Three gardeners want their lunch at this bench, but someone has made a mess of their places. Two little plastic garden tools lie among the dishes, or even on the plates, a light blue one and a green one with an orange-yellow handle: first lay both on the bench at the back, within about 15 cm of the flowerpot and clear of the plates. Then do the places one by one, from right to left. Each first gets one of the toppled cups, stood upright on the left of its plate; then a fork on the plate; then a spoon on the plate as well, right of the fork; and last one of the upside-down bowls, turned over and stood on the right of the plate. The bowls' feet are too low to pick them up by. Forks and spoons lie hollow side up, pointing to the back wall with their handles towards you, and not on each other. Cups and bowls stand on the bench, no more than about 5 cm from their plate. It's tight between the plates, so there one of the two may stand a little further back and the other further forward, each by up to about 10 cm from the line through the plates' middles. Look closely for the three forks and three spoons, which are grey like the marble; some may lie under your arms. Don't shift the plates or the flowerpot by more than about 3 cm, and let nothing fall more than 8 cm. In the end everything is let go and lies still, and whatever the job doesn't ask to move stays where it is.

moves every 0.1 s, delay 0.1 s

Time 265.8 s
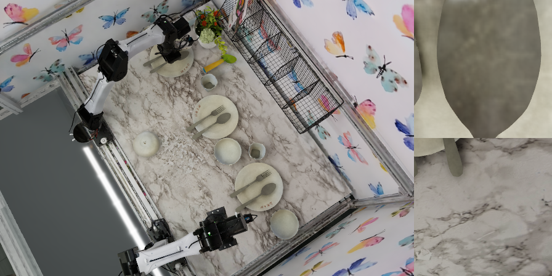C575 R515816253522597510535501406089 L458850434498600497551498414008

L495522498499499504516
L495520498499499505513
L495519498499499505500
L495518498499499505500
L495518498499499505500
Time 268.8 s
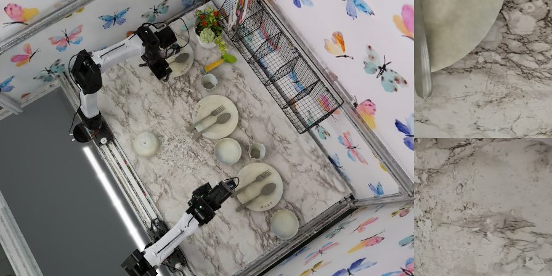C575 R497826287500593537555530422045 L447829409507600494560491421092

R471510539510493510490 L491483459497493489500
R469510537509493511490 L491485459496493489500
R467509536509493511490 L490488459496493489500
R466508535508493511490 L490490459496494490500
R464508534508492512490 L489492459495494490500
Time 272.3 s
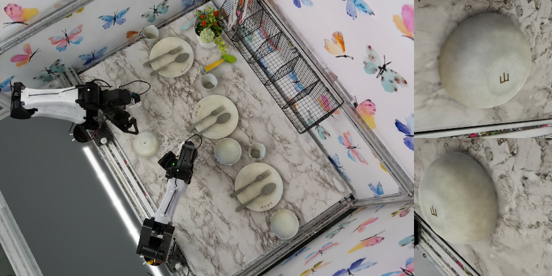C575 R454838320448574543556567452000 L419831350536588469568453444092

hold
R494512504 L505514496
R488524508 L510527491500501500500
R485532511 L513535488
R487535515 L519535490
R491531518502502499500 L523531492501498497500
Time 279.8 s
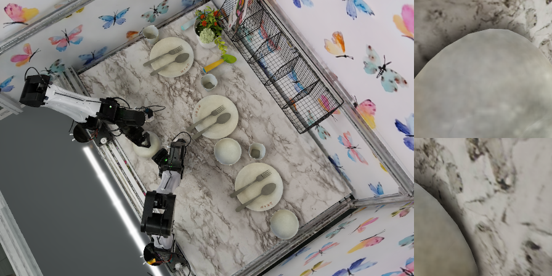C575 R444859328447573544555569452000 L428850341533590470569456443093

R496504499 L529469486493502485500
R496504499 L530466486493503484500
R496504499 L531464486493503484500
R497504499 L530463485493503484500
R496504499 L530463485493503484500
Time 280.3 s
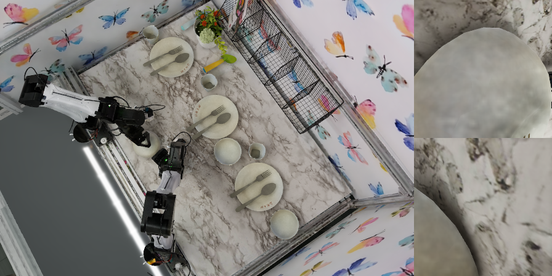C575 R444859328447573544555569452000 L429846341533589469569455443093

R496503499 L530462485493503484500
R497504499 L524466488495502487500
R496504499 L511480495498500494500
R497504498 L502490499
R497503497 L500494501500499501500
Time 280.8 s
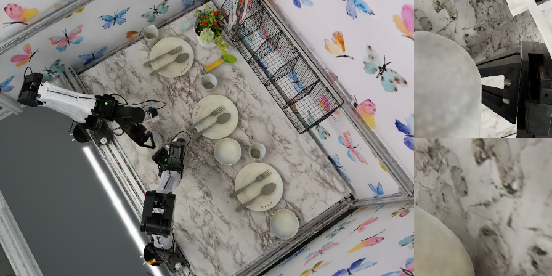C575 R444859329448573544556569453000 L438833335547579461558439446093

R498504496 L499494501
R498504496 L497495501501498503500
R498504496 L496497501501498504500
R498504496 L493503502496497500492
R498504496 L491509504492496496492
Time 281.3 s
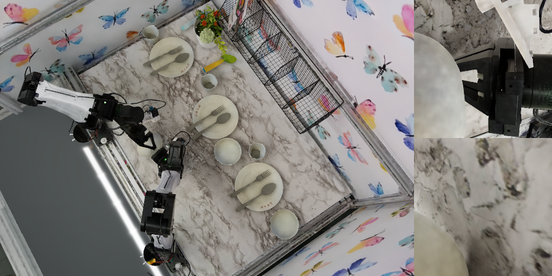C575 R444859329448573544556569454000 L440828333548577458556436447089

R498503496 L486519508489497493484
R498504496 L485527512489497492484
R498504496 L489525511488498490484
R498504496 L493518507487499486484
R498503496 L499511502487501484484
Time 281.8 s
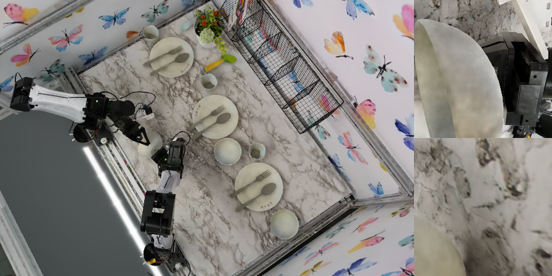C575 R444859329448573544556569454000 L434835336561559447547419463058

R498504496 L501508499488501483484
R498504496 L506504496490501487484
R498503496 L509501494493500490484
R498504496 L514495493496499493484
R498504496 L516495492498498497484
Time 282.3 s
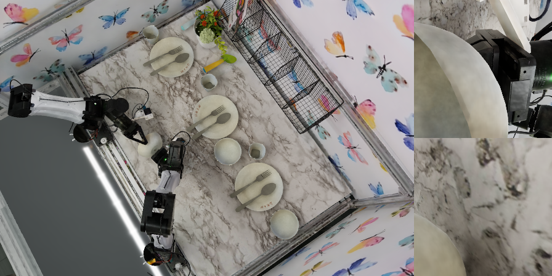C575 R444859329448573544556569454000 L436834334567543440533410472030

R498503496 L511501495499498500484
R498503496 L509502502501496500485
R498503496 L501486511502495499488
R498503496 L493474516502495500491
R498503496 L492478514502496501493
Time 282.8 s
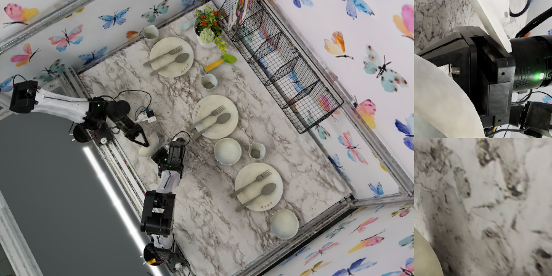C575 R443859329448573544556569454000 L437831333567542438533409474006

R499503496 L496487510502498501494
R499503495 L496505504502500504495
R499503496 L497512503502500505495
R499503496 L500506504
R500503497 L501503504
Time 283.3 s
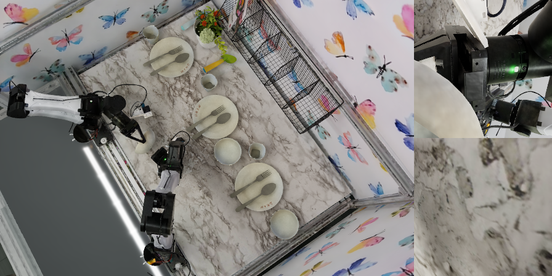C575 R443859329448573544556569454000 L435827334567542439533409474006

R500503497 L502501503
R500503497 L502500502
R500503497 L501499501
R500503497
R500503497
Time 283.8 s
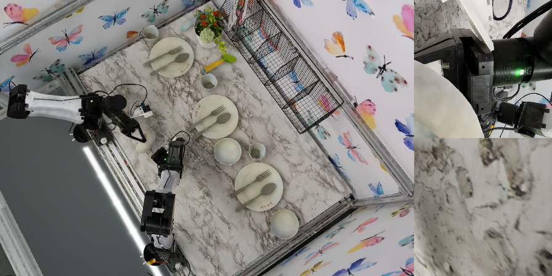C575 R443859329448573544556569454000 L436828335567543440533410473006

R500503497
R508492490 L507499512506497502494
R517482484498501499500 L514499523512495504494
R519479482 L515499525513495504494
R526470484500503497500 L514502526515496505494
R529463489503504496500 L510508525516497507494
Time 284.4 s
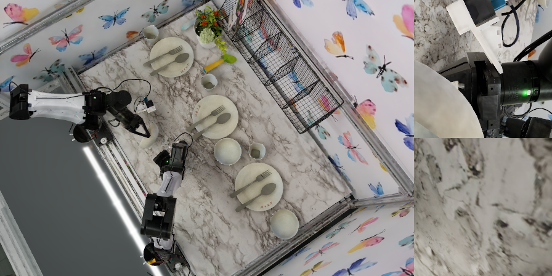C575 R448858323450577540557564447000 L441826341568551448538414466006

R533457492506504495500 L511509528517497508494
R536456493507505494500 L512510530517498508494
R537456493507505492500 L511512531518498509494
R536457492507505492500 L510513530518499510494
R537458490506505491500 L509512529518500511494
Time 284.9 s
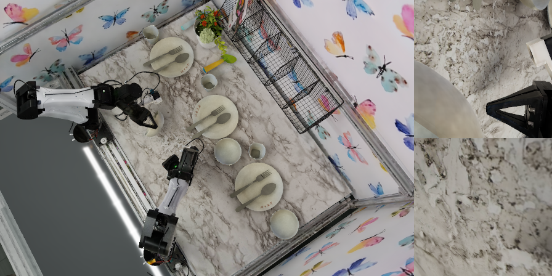C575 R461849317460582542557558441000 L447828352565566461546426451006

R538460488506506491500 L509512530517501511494
R537461486505506490500 L509513530517501512494
R537463484505506490500 L508514529517502513494
R538464482504506489500 L507514528516502514494
R538465482504506489500 L506513528516502514494
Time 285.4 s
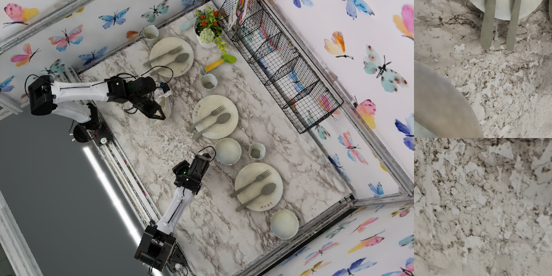C575 R475841309474586543556550434000 L455831362556579474552442437006

R537467479503506489500 L505511527516503515494
R537467478503506488500 L504511525515503516494
R536468477502506488500 L503510524515504516494
R535468475502506488500 L501510522515504517494
R534469474501506488500 L500509521514504518495
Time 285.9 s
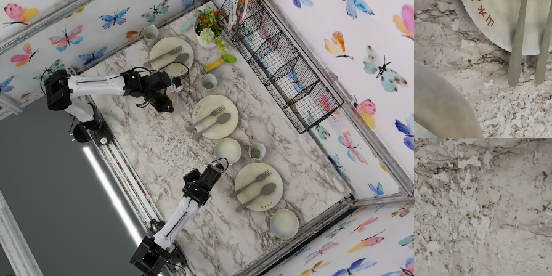C575 R489835299488591540554540426000 L463832371545588485554460426006

R533470473501506488500 L499509519514504518494
R532469471500506488500 L498509517514505519494
R531469469499506488500 L496510515514505520494
R529469468499506488500 L496510513514506520494
R527470466498506488500 L495510511513507520494
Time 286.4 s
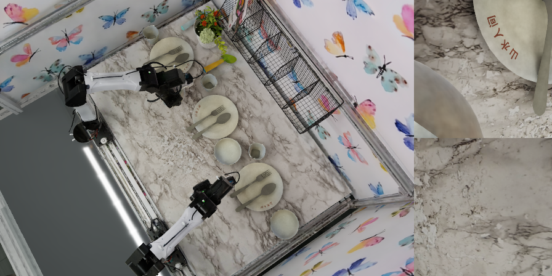C575 R501829284502595531549526417000 L471832378531595497553480418006

R525471465497506489500 L494511511513507521494
R524471464497506489500 L493511512514507521495
R522471463496506489500 L492514511514507522494
R520472461495506489500 L490516510514507522494
R518472461495505490500 L489517510514507522495
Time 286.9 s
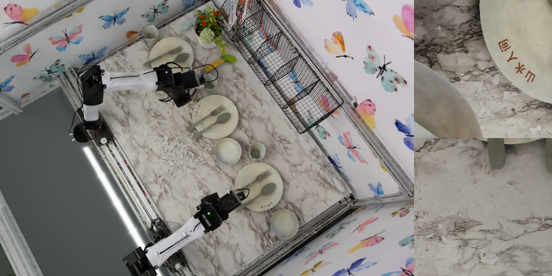C575 R509824270511597521542514411000 L476834381519598506548497412006

R517473459494506490500 L488520511514508522494
R516474458494506491500 L488522512514508523494
R514475460494505491500 L488523511513508522494
R510478472497503492500 L485517509511506519494
R506481486500500492500 L482519508510505517494
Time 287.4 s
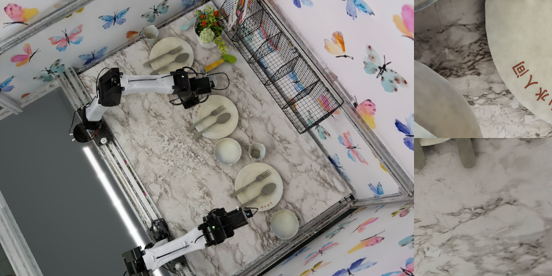C575 R514820254516599507534501406000 L481842384506599516538513408006

R504484496502499493500 L480519508509504516494
R504484501504500493500 L482522508509504516494
R504484502504500493500 L484522506508504515494
R505484502505500492500 L485516505508503513495
R505484502505501492500 L485512504507502510494
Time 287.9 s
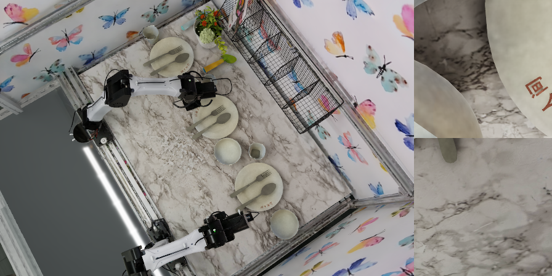C575 R514819252517598505535499406000 L481849385498598520532520407006

R505486503505500493500 L485510504506501509494
R505490503504500495500 L485511504506500508495
R504496503503500498500 L482514504506500510495
R503500503 L480517503506500510495
R501501502 L478518503505500511494
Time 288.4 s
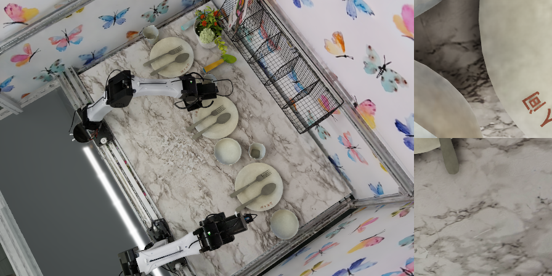C575 R515816252522597508535500406000 L482850386500598521532520407006

R501501502 L478516503505500512495
L479512503505500511495
L478512502505500512495
L478512502504500511494
L478512502504500512494
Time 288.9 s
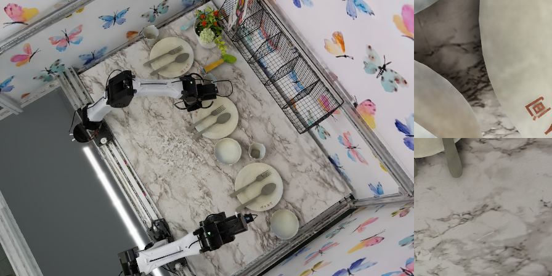C575 R515816253522597509535501406000 L482851386500598522532521408006

L477512501504500512495
L479511501503500511495
L481510499502500509495
L485508499500499507495
L489507498498499505495
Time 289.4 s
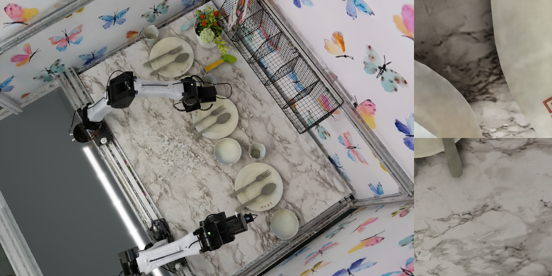C575 R515816253522597509535501406000 L478852387494596528529529409006

L494505497497498503495
L497505496497498501495
L498505496497499501494
L499504496497499500494
L499504496497499500495
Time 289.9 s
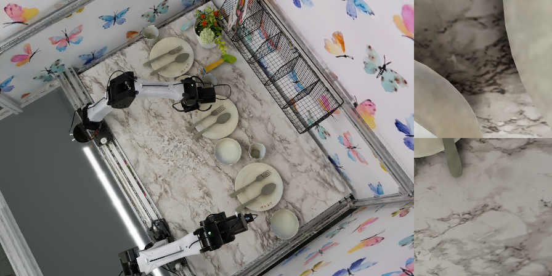C575 R515816253522597509535501406000 L477852387492595529528530409006

L499504496497499500524
L499504495497499500524
L500502497498499500518
L504493502
L506490504502500497500
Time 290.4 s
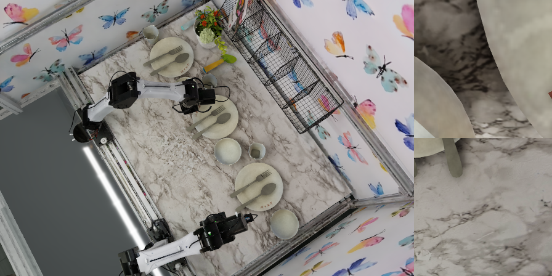C575 R515816253522597509535501406000 L475856385488596524529526408029

L506490504503501497500
L507472500502501497500
L508455497502501497500
L500437498502498496500
L487429497502495496500
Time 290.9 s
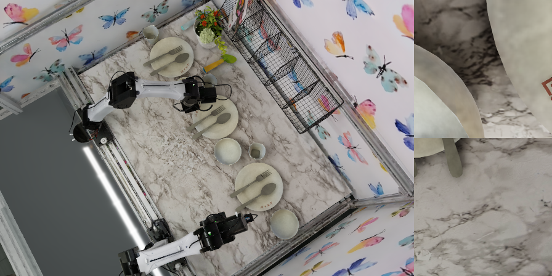C575 R515816253522597509535501406000 L478848385491597524531526408029

L468429501501492496500
L459429506501490494500
L455442510501489493500
L453458514501489495500
L455471515501489496500
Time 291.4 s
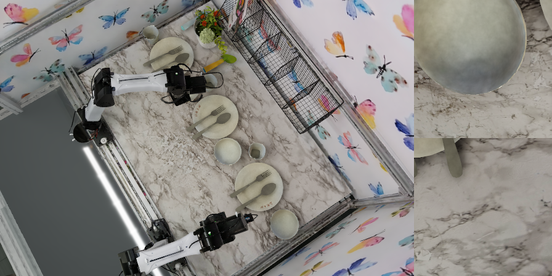C575 R515816253522597509535501406000 L465825387495597524542524412029

L458479516501489496500
L458482516501489494500
L458482517501489493500
L460484519502489491500
L463486520502489490500
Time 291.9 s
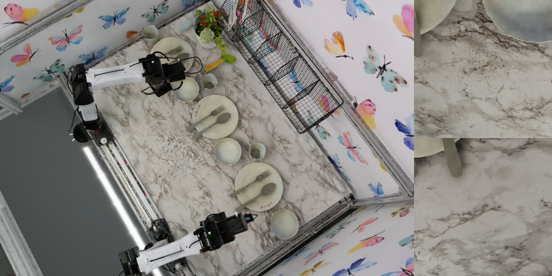C575 R515816253522597509535501406000 L447819393495597523556522420029

L464489520503489490500
L465490521503489490500
L465491521504489490500
L468492520504490490500
L478493515504494492500
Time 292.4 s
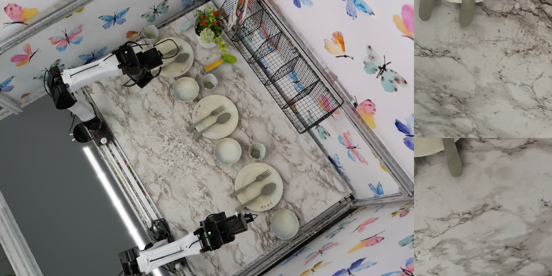C575 R515816253522597509535501406000 L430816400499597523572517432029

L483495512504496493500
L486498509504497494500
L484499509504497495500
L486497508504497495500
L489496508504498495500
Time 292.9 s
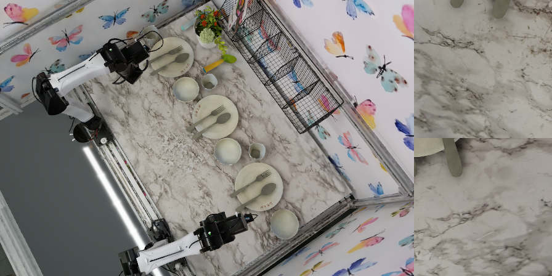C575 R515816253522597509535501406000 L422816403501597525578515439029

L492497507504499495500
L493498506504499496500
L494498506504499496500
L494498506504499496500
L493497507503499496500
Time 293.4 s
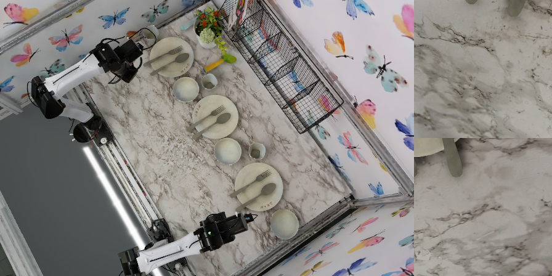C575 R515816253522597509535501406000 L418816404502597526580513442029

L496497506503500496500
L499497505503501497500
L501498503503502498500
L502497503503502498500
L502498503503502498500
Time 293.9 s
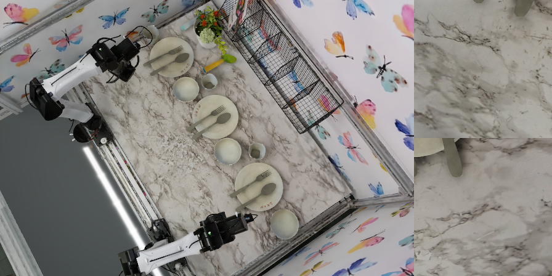C575 R515816253522597509535501406000 L416816405503597526581512443029

L502497503504502498500
L501498503503501498500
L501498503503501498500
L500499503
L500500502
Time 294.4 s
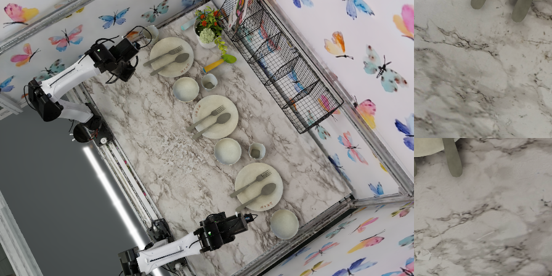C575 R515816253522597509535501406000 L417816405506596528581512442029

hold
hold
hold
hold
hold
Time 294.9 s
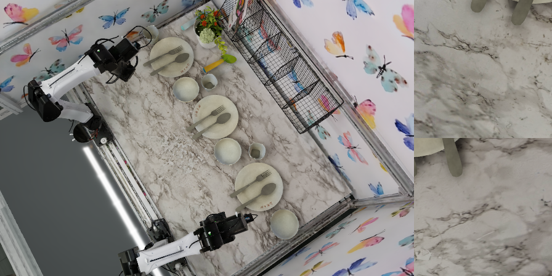C575 R515816253522597509535501406000 L417815406506596529581512442029

hold
R500500500500500500540 L499500500499499501540
R500500500500500500540 L499500500499500500540
R500500500500500500540 L499500500499500500540
R500500500500500500540 L500500499499500500525
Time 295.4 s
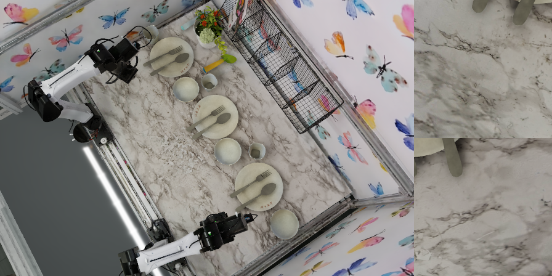C575 R515816253522597509535501406058 L417815406506596529581512443083

R500500500500500500540 L501500499499500500515
R500500500500500500525
R500500500500500500510
hold
hold
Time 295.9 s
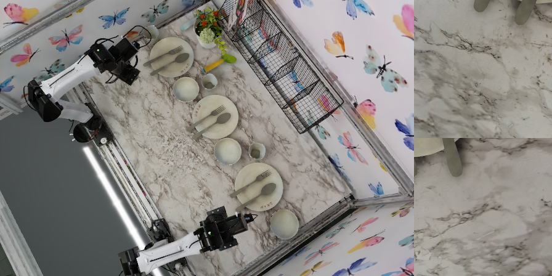C575 R515816253522597509535501406092 L416816406506596529581512443092

hold
hold
hold
hold
hold
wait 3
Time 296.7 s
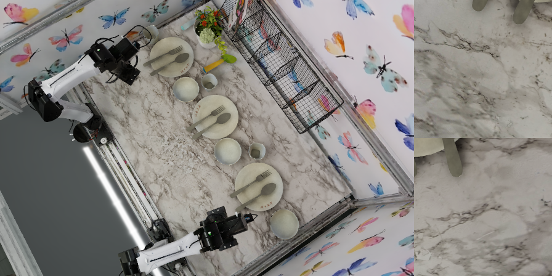C575 R515816253522597509535501406092 L417815406506596528581512442092

hold
hold
hold
hold
hold
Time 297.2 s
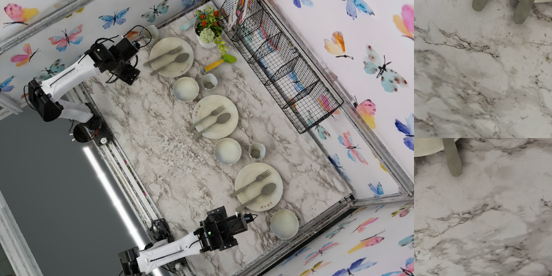C575 R515816253522597509535501406092 L417815406506596528581512442092

hold
hold
hold
hold
hold
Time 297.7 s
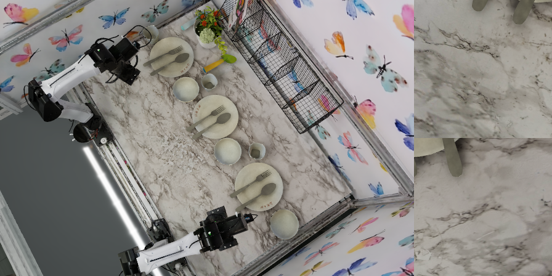C575 R515816253522597509535501406092 L417815406506596528581512442092

done
